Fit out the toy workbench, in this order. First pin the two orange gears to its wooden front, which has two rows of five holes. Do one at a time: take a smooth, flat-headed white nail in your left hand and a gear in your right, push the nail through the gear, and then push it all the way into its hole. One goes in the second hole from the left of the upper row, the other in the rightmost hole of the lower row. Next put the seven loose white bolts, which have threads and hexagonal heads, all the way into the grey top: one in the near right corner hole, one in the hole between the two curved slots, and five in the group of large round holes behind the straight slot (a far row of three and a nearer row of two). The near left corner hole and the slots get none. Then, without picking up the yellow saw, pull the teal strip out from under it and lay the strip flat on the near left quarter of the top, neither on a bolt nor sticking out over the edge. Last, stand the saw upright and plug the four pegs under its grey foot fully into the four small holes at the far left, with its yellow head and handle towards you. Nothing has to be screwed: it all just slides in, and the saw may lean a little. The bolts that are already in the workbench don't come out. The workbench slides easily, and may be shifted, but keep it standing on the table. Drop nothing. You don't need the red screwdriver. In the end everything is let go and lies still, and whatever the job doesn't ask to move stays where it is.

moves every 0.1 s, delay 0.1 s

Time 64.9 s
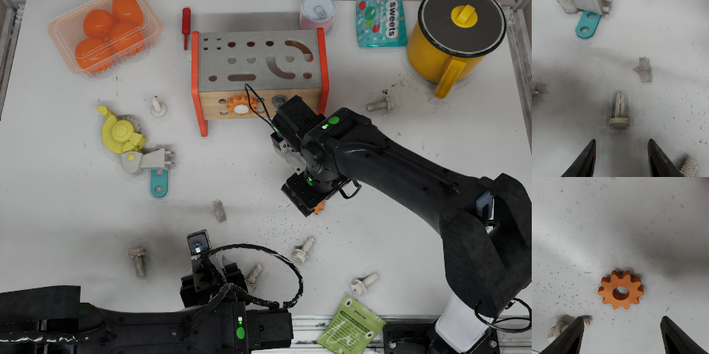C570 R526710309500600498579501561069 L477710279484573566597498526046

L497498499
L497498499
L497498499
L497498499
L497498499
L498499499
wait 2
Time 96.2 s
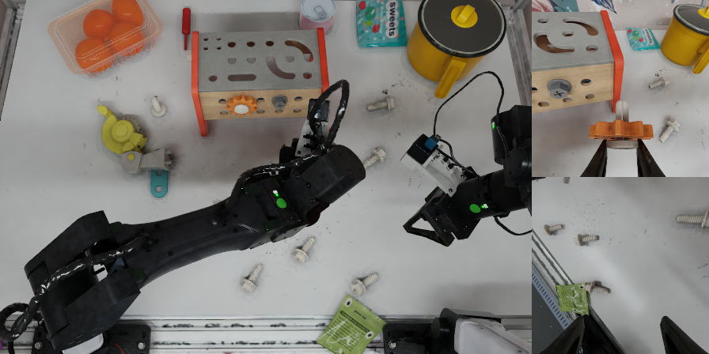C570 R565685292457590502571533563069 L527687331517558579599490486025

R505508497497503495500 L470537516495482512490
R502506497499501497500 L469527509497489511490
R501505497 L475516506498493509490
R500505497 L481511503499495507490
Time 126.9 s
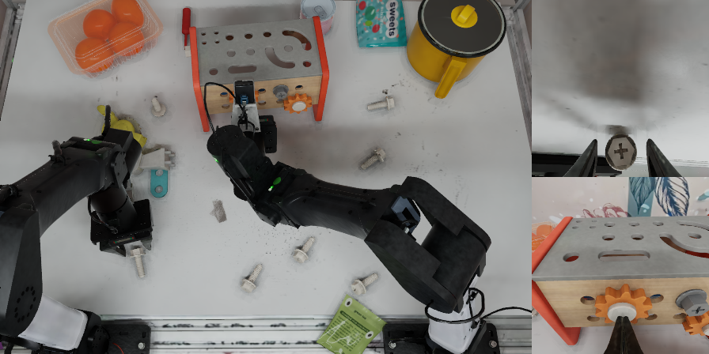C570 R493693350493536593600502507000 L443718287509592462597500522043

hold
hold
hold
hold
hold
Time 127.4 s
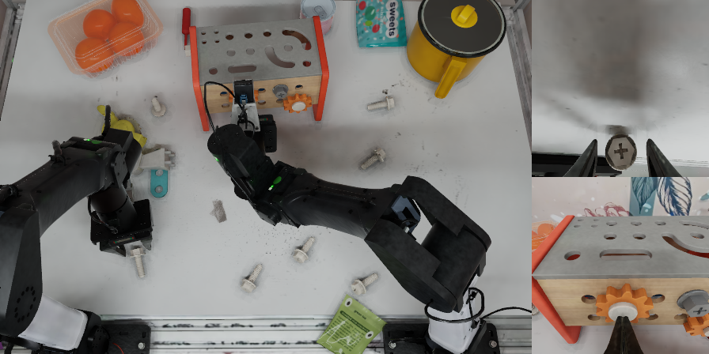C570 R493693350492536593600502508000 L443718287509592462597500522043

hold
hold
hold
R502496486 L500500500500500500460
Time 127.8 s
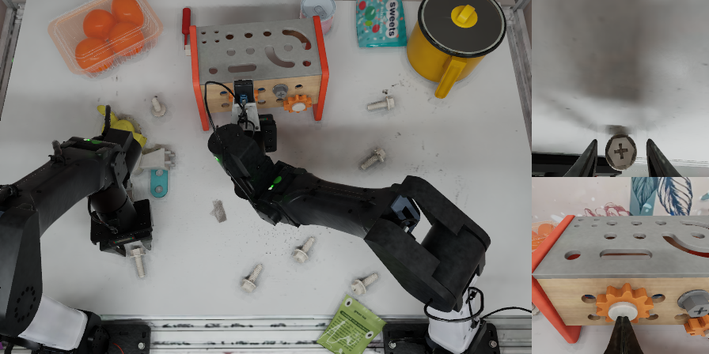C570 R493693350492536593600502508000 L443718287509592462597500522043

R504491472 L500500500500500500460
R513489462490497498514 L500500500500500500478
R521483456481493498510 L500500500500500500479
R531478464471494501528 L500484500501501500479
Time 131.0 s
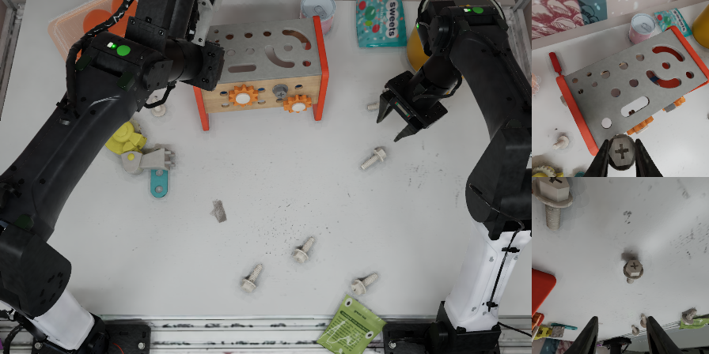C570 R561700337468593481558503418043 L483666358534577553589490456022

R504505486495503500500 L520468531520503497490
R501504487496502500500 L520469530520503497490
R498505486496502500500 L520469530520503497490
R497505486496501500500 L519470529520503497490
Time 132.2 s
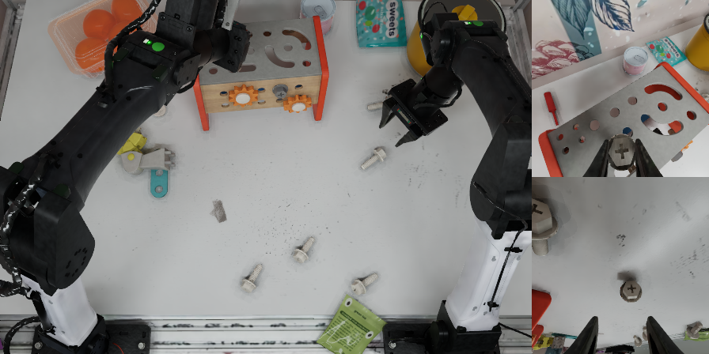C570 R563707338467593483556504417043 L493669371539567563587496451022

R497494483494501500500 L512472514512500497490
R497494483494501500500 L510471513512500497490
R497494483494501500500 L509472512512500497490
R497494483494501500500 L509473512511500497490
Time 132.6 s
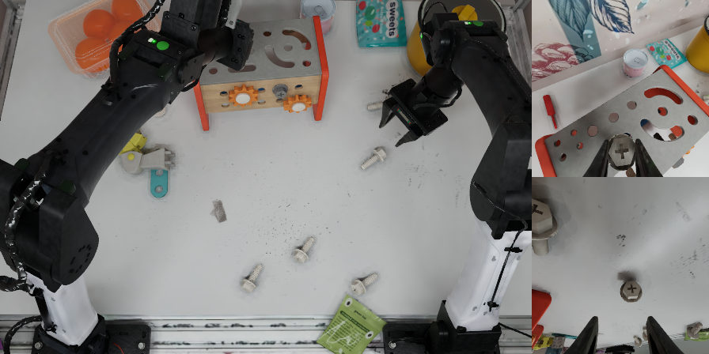C570 R563707338467593483556504417043 L494668372539566564587496451022

R497494483494501500500 L509473511511500497490
R497493485494501500500 L509474511510500497490
R497492489496501500500 L509474511510500497490
R498492493 L509474511510500497490
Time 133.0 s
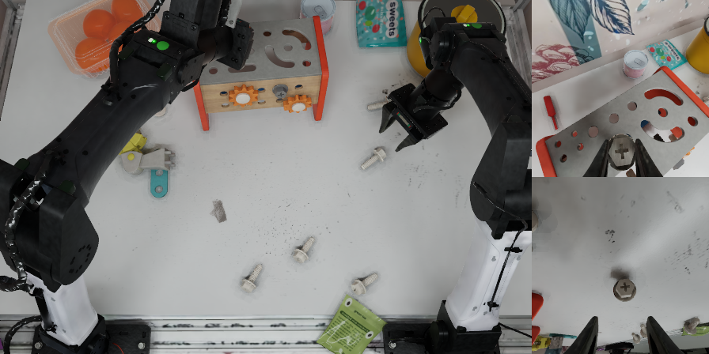C570 R563707335467592478555500416043 L494668372539566564587496451022

R498493496 L509475511510500497490
R499493496 L509475510510501497490
R499493496 L508478509509501498490
R499493496 L507481508508500498490
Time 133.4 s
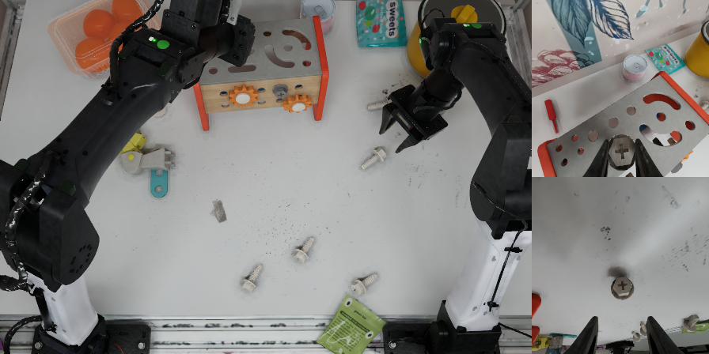C570 R562707334467592478555499416043 L495666373540564566587497451022

R498493497 L506481508508500498490
R498493497 L506482507508500498490
R499494497 L506482507508501498490
R499495498 L506483507507501498490
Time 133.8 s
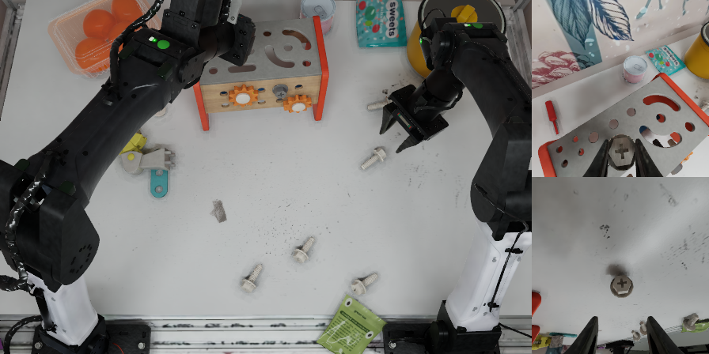C570 R562706334467592478554500416043 L495666373540564566587497451022

R499496498 L506484506507501498490
R499496498 L506484506507501499490
R499496498 L506484506507501499490
R499496498 L506484506507501499490
R499496498 L506484506507501499490
R499496498 L506484506507501499490
R499496498 L505485506506500498490
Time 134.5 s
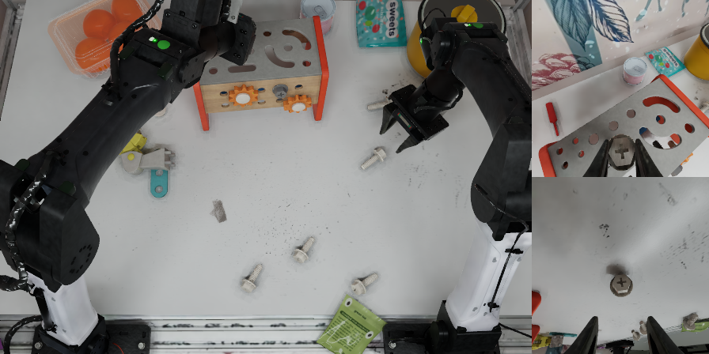C570 R562706334467592478554499416043 L496665373540562567587498450022

R499497498 L503488505505500498490
R499498499 L501493503
L500496501
L499498501
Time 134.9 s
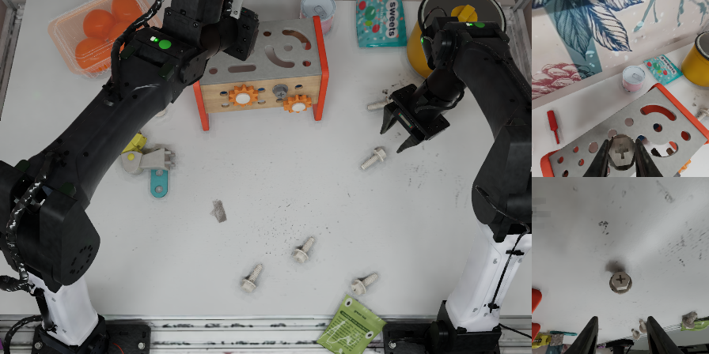C570 R562705334467592478554500416043 L497662374541559569587498450022

hold
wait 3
R498512500 L509501509500501500490
R497524500 L520502517
R497533500 L523508520
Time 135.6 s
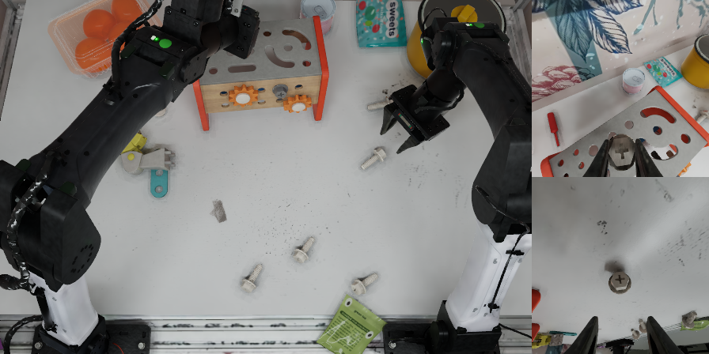C570 R562707333467592477554499416043 L499660378542557571586499450022

R496536504 L521519514498502502490
R497532507 L511525505496501502490
R498530508 L505521503497500502490
R498525506 L502512502
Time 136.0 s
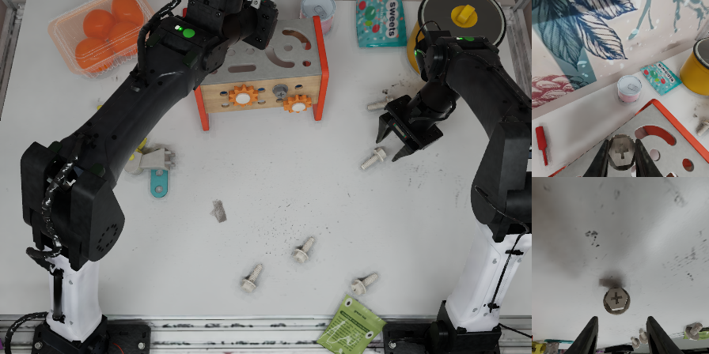C570 R562713333467592478554500416043 L505666381543558569586499448022

R499520504 L501506501
R499516503 L501505501
R499514502 L502505500
R499514501 L502506500
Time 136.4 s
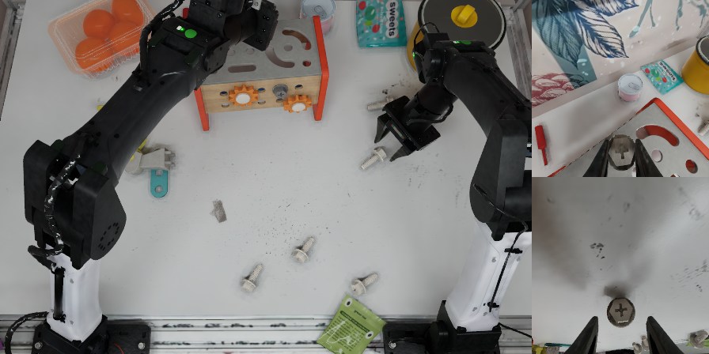C570 R562715333467592480554501416043 L504666381542558570586499448022

R499514501 L501506500
R499514501 L502506500
R499514500 L502506500
R499514501 L501506500
R499514500 L501506500
R499514500 L501507500
R499514500 L501506500
R499514500 L501506500
R499514500 L502510500497499500490
R499512500 L502513501496499499490
R499510500 L502516501496499499490
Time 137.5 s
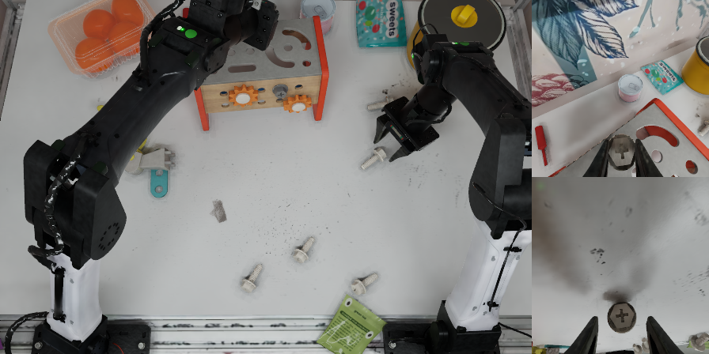C570 R562716334467592479554500416043 L505666382542558570586499449022

R499509500 L502515501496499499490
R499509500 L502513500498501502490
R499508500 L502512500500503504490
R499508500 L502513500497499499490
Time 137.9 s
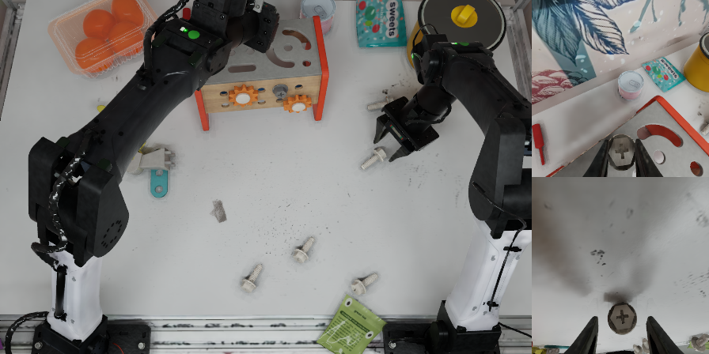C570 R562716334467592479554501416043 L505669382542559569586500448022

R499507500 L502514500493494494490
R499506500 L502516500495498498490
R500505500 L501517500498502504490
R500505500 L501516500498503504490
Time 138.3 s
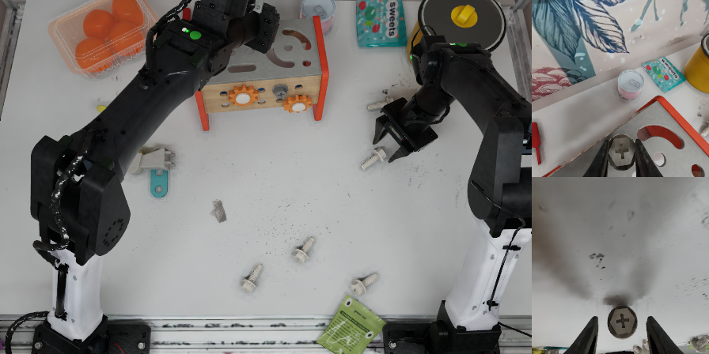C570 R561717334467592479554500416043 L505671382542560568586498449022

R500504500 L501514499498501503490
R500504500 L501514499497500501490
R500504499 L501514499497500501490
R500503500 L501514499497500501490
R500503499 L501514499497500501490
R500503500 L501514499497500501490
R500503500 L501514499497500501490
R500503500 L501513499497500501490
R500503500 L500512499497500501490
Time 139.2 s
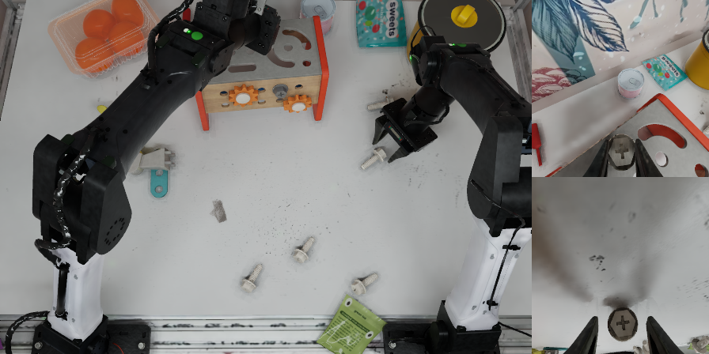C570 R561718334467592479554500416043 L506673382541561568586499448022

R500503500 L499505499
R500503500 L499498498
L498496498
L498496498
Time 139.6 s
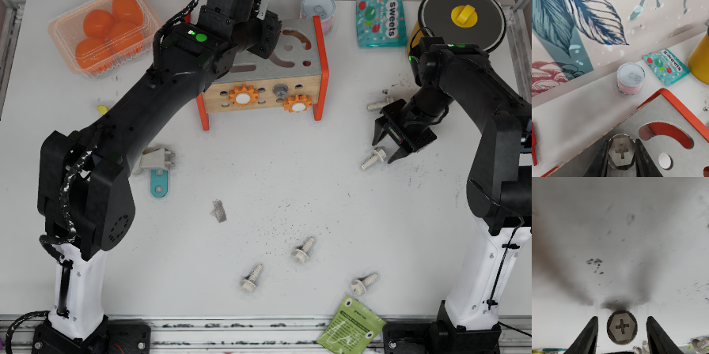C570 R561718334467592478554499416043 L506675382541562567586499448022

L499496498
L498496498
L498496498
L499496498
L498496498
L498496498
R500500500500501500460 L499501498502500498490
R500500500500501500460 L499507498505500497490
R500500500500501500477 L498510498505500497490
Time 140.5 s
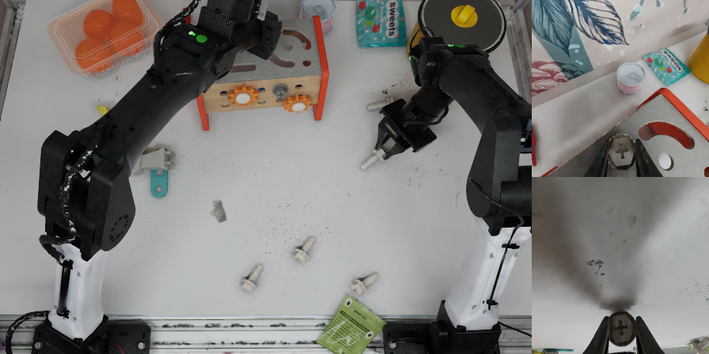C570 R561718334467592478554500416022 L506679382541563566586499448022

R500499499500501500478 L499500499505500497490
R500484499501500500478 L498497498503500498490
R500468499502499500478 L497499497
R489447506515486500490 L497499496500500500514
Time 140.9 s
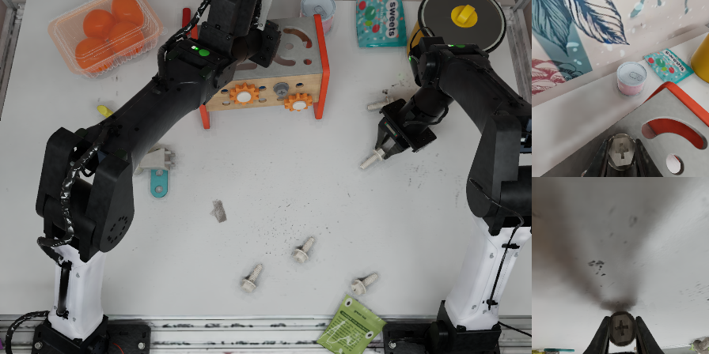C570 R561718333467592477554499416022 L506681383543558570586499448022

R478427514529473500490 L496499495499500500511
R466417521540463500490 L496499494498500500509
R462418526544458499490 L496497495
R464431530542460498490 L495483493
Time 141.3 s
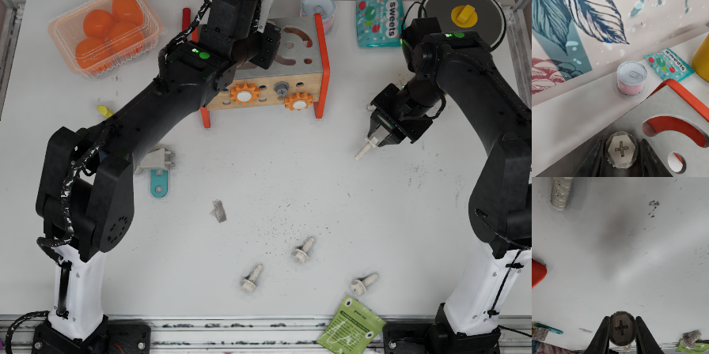C570 R551698336469595495575521437022 L506682383542558570586499448033

R467442531540463497490 L494471490
R471449530537468496490 L480462483487492493500
R472448530537471496490 L467452476476483487500
R474446531536475497490 L451454471466472480508
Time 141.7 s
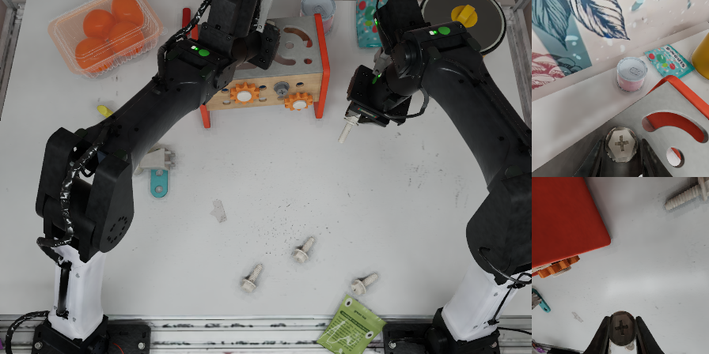C570 R540688341471595512591531474022 L504680381540564565588493453033

R475445532535477498490 L437461468461464477508
R477447530533480499490 L430479465458459476505
R478449529532482499490 L431496461456457477500
R479451526530484499490 L438505458457457479500
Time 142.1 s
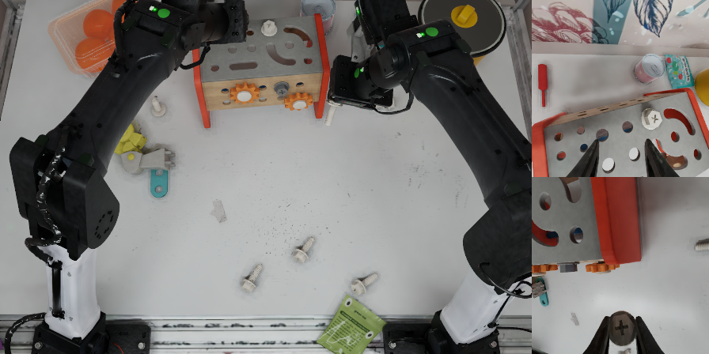C570 R532681347469591526595532501022 L485673378531578554594466495040

R479450526530485499490 L444506459460457480500
R480450526529486500490 L450508463463458482500
R481449525529487500490 L453514465464459483500
R483449524528489501490 L457520468466460485500
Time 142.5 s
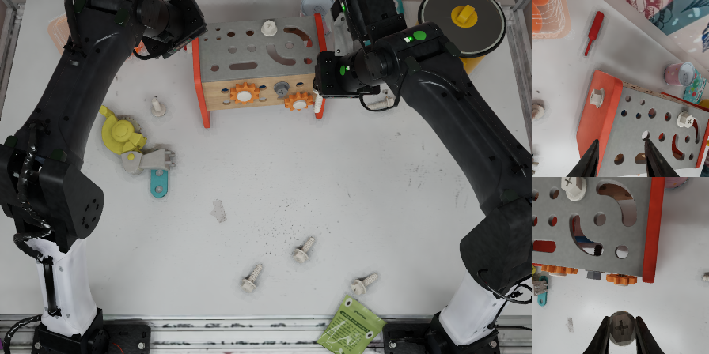C570 R526677351466587535594529519022 L469674372526588539579457544040

R483449523528490501490 L461523468467461487500
R483449522527491502490 L466521470470463489500
R483450522526491502490 L469517473472465489500
R484451521526492502490 L472516475475467490500
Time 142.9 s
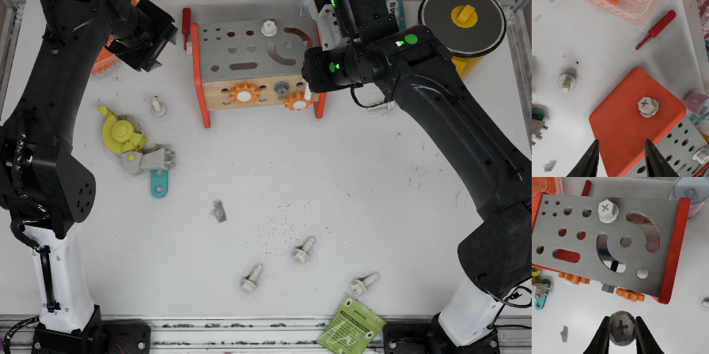C570 R521673354463582543592524532022 L457682368523594524552467579040

R485452521525492502490 L473516475476468491500
R485453520525493502490 L477517476476470493500
R486454519524493502490 L480519476477472493500
R486455519524494502490 L485522478478475494500
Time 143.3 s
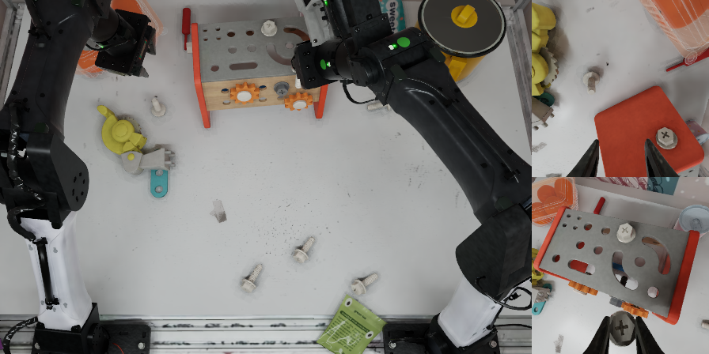C570 R517670357461577550589519541022 L449688367524596513526480595040

R486457518523494501490 L487522478480477494500
R487460518523494501490 L492522479482481495500
R487462517522495501490 L496522480484485496500
R488465518521495502490 L499520483487489497500
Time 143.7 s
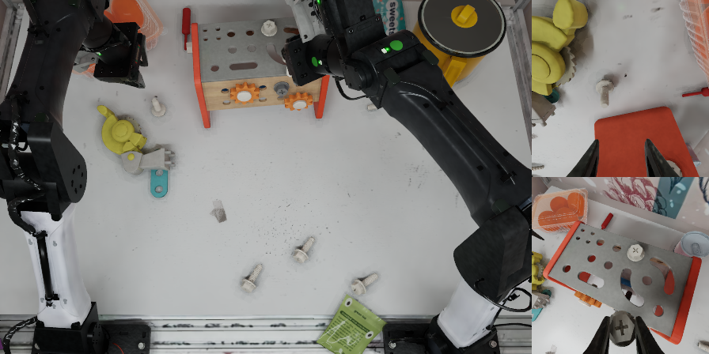C570 R513666360458571556586512549022 L446695365525597506508492599040

R488469517520496502490 L501518485490493497500
R489475516519496501490 L501511487493495497500
R489478516518497501490 L500505488494496498500
R488480516515498501490 L500499489495497498500
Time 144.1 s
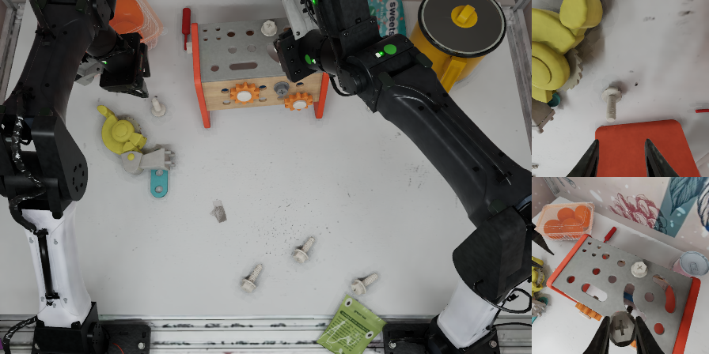C570 R510664363456566561584507553022 L446701364525597503504496600040

R488482517513499502490 L500497489495497498500
R489485517511500502490 L499497488495497498500
R489486517510500502490 L500497487494497498500
R489483517510500503490 L500497487494498498500
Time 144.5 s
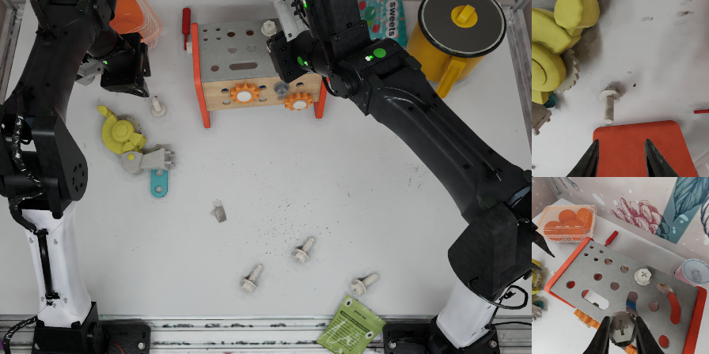C570 R507667364456565562584505555022 L446701364526597504504495600040

R489480518511500503490 L500497486494498498500
R491475517511501504490 L500497486494498498500
R493472515511501504490 L499497486494498498500
R495471513511501504490 L499497486494498498500
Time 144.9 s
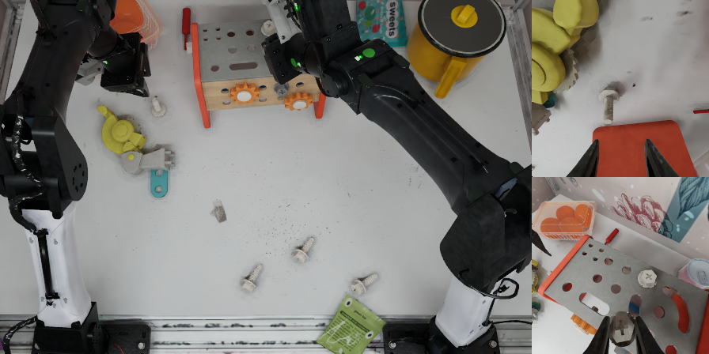C570 R505669365456566561584505555022 L446700364526597504503495600040

R496471513511501504490 L500497486494498498500
R496471512510501504490 L500497486494498498500
R496472512510501503490 L499497486494498498500
R496472512510501503490 L499497486494498498500
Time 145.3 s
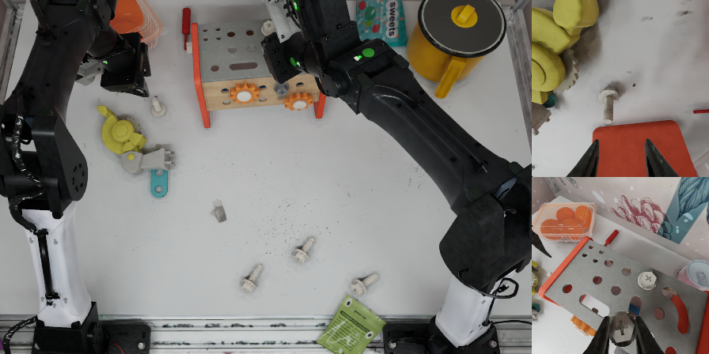C570 R505669366456565562584504555022 L446700364526597504503495600040

R496473511510500503490 L499497486494498498500
R496476511509500503490 L499497486494498498500
R497476511509500503490 L499497486494498498500
R497476511509500503490 L499497486494498499500
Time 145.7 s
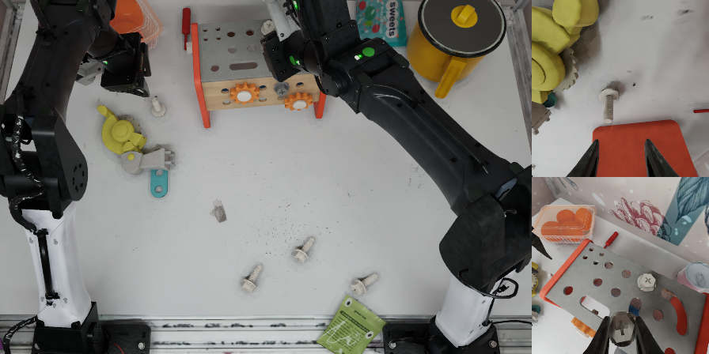C570 R505668366456565562584504555022 L446700364526596503503496600040

R497476511509501503490 L499497488495498499500
R497476511509501503490 L499497492497498500500
R497476511509501503490 L499496494
R497476511509500503490 L499496495
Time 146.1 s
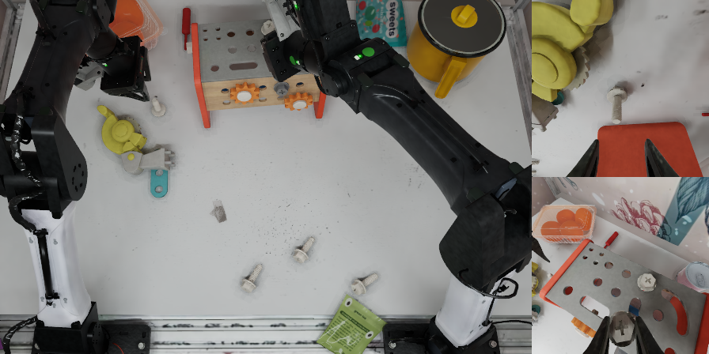C570 R505668366456565562584504555022 L446701362527596500502500600040

R497476511509500503490 L499495496
R497476511509500503490 L499494497
R497476511509501503490 L499493497
R497476511509501503490 L499493497
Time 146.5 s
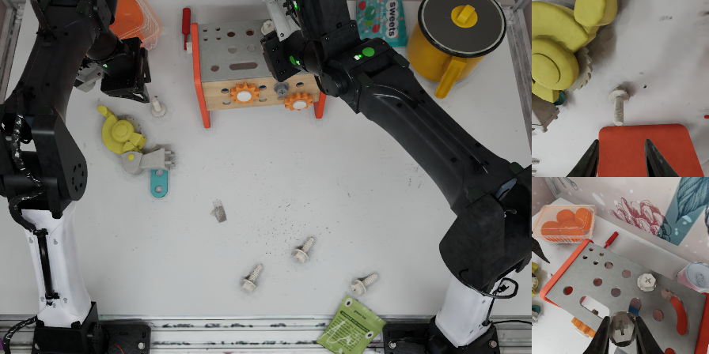C570 R505668366456564563584504555022 L446702362527596499502500600040

R497478510509501503490 L499493497
R498481509508500502490 L499493497
R498482508507500502490 L499493497
R498482507507500502490 L499494497
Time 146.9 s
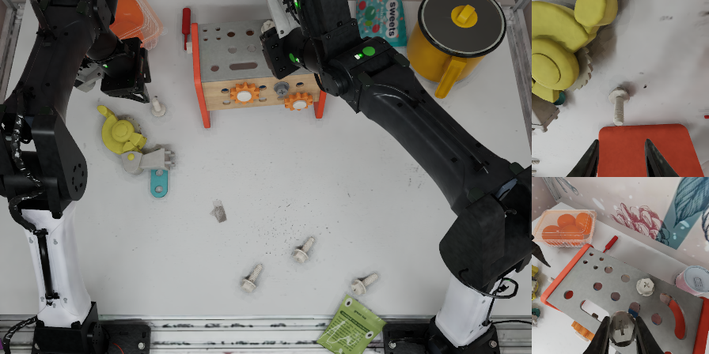C570 R505666367456563564584504555022 L446702362527596499502500600040

R498482507507500502490 L499494498
R498483507506500502490 L499493499
R498482507506500502490 L499493500
R498483507506500502490 L499493500
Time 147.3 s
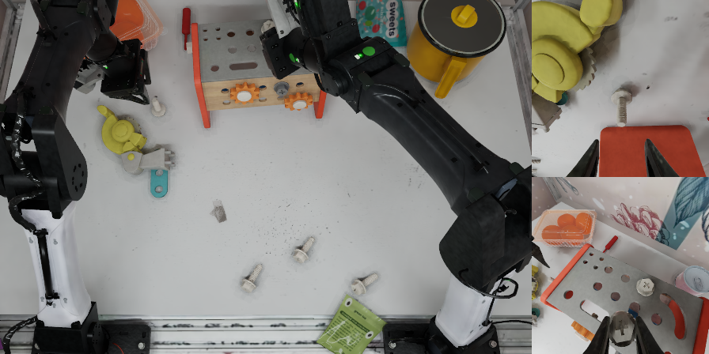C570 R505666367455563564584504555022 L446702361527596498501502600040

R498483507506500502490 L499493501
R499484507506501502490 L499492501
R499485507506501502490 L499493501
R499485507506501502490 L499493501
R498485507506500502490 L499493501
R498485507506500502490 L499493501
R498485507506500502490 L499493501
R498485507506500502490 L499493501
R499485507506501502490 L499493501
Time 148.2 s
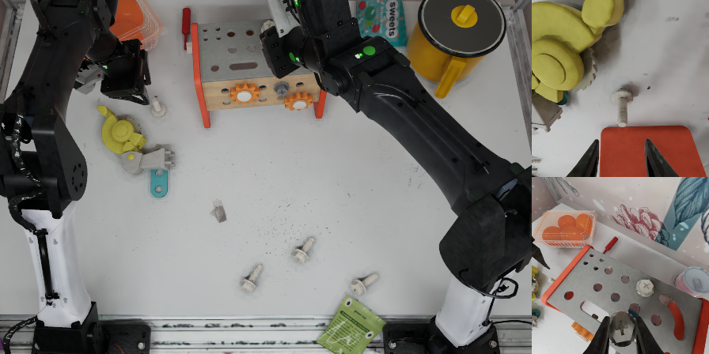C570 R505666367455562564584503555022 L446702361527596498501502600040

R499486506506501502490 L499493501
R499486506505501502490 L499493501
R499487505505500501490 L499493501
R499488504504500501490 L500493501
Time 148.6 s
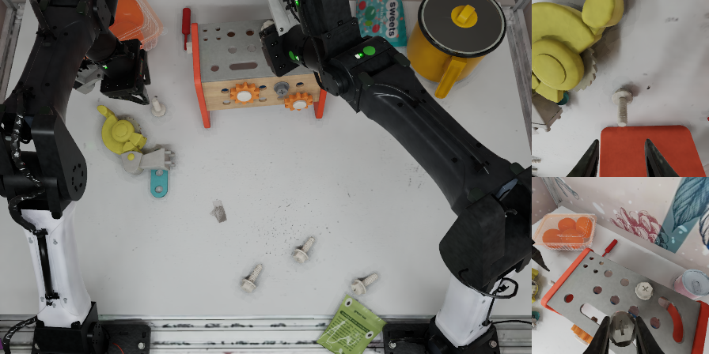C570 R504665368455561565584503555022 L446701361527596498501501600040

R499488504504500501490 L500495501
R499488504504500502490 L500498501
R499488504504500501490
R499488504504500501490
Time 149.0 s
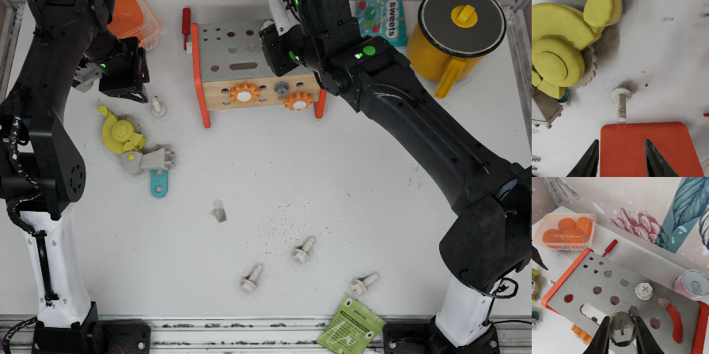C570 R504665368455561565584503555022 L446700361527596499501500600040

R490489511504500501490 L503512501
R480490518504500501490 L505524501
R471492523503500501490 L507533501
R469498522 L509535505
R471500520 L509527509504501499500
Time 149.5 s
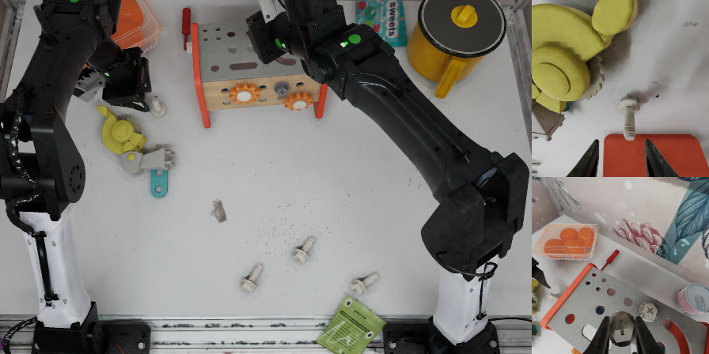C570 R496663375453558567583502556022 L446708358526596496500504600040

R474500520 L509522510504501499500
R482505515 L508515509504501500500
R489511509 L508512507
R496515503498502499490 L507510505
